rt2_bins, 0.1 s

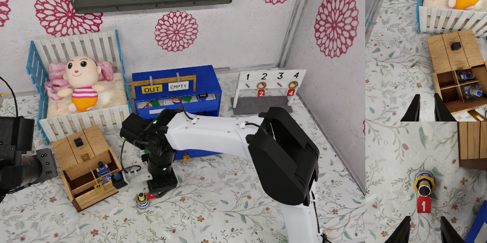R 249 7 61, -2 16 -99, 99 17 1, 43. L 299 273 162, 60 10 -79, 17 -99 1, 21. Camera -119 2 745, 65 -12 -76, -18 -98 0

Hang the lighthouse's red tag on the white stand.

0 127 129 125 127 128 127 134 128 128 128 128 128 128 197
